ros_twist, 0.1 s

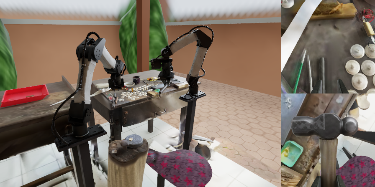R 151 -286 74, 15 -26 -95, -87 -49 -1, 20. L 339 28 50, 56 -29 -78, -44 -90 2, 21. Camera -670 569 452, 75 -56 -36, -60 -80 0

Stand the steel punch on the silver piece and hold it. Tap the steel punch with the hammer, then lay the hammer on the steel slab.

right_twist: {linear: {x: 0.000, y: 0.000, z: 0.000}, angular: {x: 0.00, y: 0.00, z: 0.00}}
right_gripper: {position: 0.000}
left_twist: {linear: {x: 0.000, y: 0.000, z: 0.000}, angular: {x: 0.00, y: 0.00, z: 0.00}}
left_gripper: {position: 0.022}
